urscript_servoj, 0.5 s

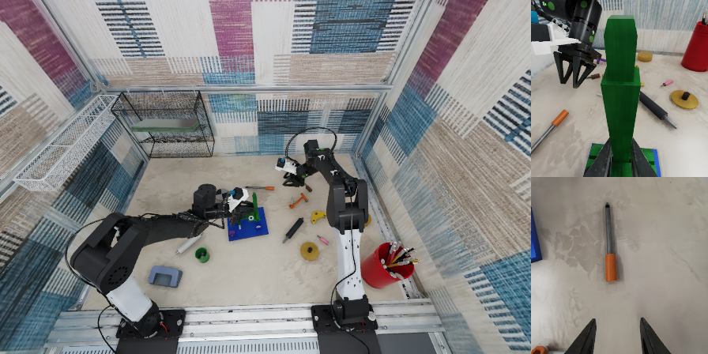R joints 4 137 118 -55 -39 -69, 509 -159 70, 15 64 -76, 98 -20 2, 38. L joints -29 103 49 32 45 18, 340 -16 131, 24 -93 -28, -97 -24 -1, 16. Camera -45 -60 794, 62 -1 -78, -3 -100 -1
servoj([0.0717, 2.3881, 2.0539, -0.9650, -0.6740, -1.2059]) # right
rq_move(148) # right
servoj([-0.4983, 1.7985, 0.8474, 0.5663, 0.7791, 0.3101]) # left
rq_move(209) # left

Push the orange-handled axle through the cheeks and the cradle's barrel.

servoj([0.0966, 2.4938, 2.1517, -1.0178, -0.7241, -1.2538]) # right
rq_move(149) # right
rq_move(255) # left
